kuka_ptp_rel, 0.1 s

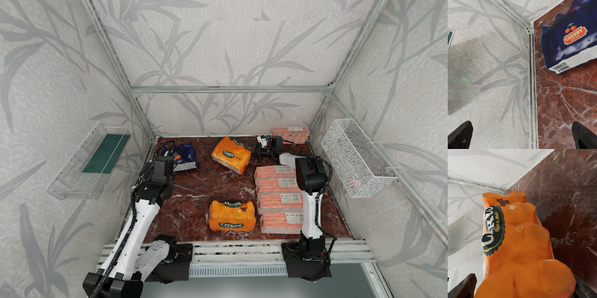R joints 8 131 85 12 -54 46, 527 -95 99, 38 87 -32, 14 -39 -91, 86. L joints -11 55 56 -42 -38 25, 284 356 275, 70 49 -52, 1 -73 -69, 92. Camera -116 57 901, 64 0 -77, -1 -100 -1

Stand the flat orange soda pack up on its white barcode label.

R: PTP_REL {A1 1.08, A2 -2.10, A3 -3.22, A4 0.90, A5 3.04, A6 -2.52}
R: GRIP(46.9)
L: GRIP(92.8)
